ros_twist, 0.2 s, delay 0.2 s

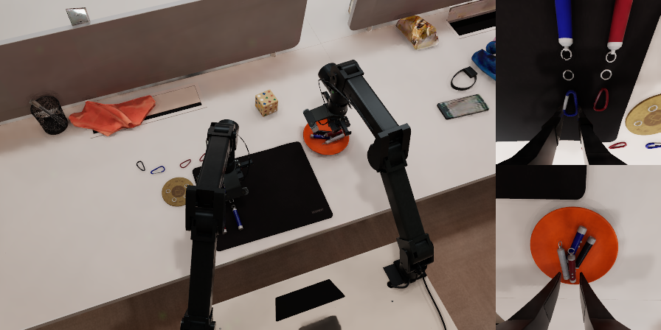R 480 -277 59, -2 0 -100, 100 -2 -2, 24. L 419 100 19, -3 1 -100, -1 100 1, 22. Camera -238 265 1246, 49 -17 -86, -33 -94 0

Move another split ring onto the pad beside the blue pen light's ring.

right_twist: {linear: {x: 0.000, y: 0.000, z: 0.000}, angular: {x: 0.00, y: 0.00, z: 0.00}}
right_gripper: {position: 0.025}
left_twist: {linear: {x: 0.003, y: 0.009, z: 0.054}, angular: {x: 0.00, y: 0.00, z: 0.13}}
left_gripper: {position: 0.037}
